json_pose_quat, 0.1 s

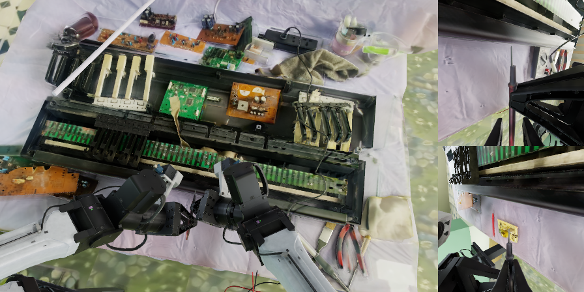R 280 14 113, 6 73 -68, 5 -68 -73, 6. L 243 21 110, 19 -63 -75, 7 -75 65, 23. Camera 136 -75 828, 39 10 -92, 24 -97 0
{"right": {"position": [0.280, 0.014, 0.113], "rotation": [0.400, -0.916, -0.010, -0.039], "gripper": 0.006}, "left": {"position": [0.243, 0.021, 0.110], "rotation": [0.345, 0.933, 0.068, 0.078], "gripper": 0.023}}

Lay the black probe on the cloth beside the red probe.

{"right": {"gripper": 0.000}, "left": {"gripper": 0.021}}
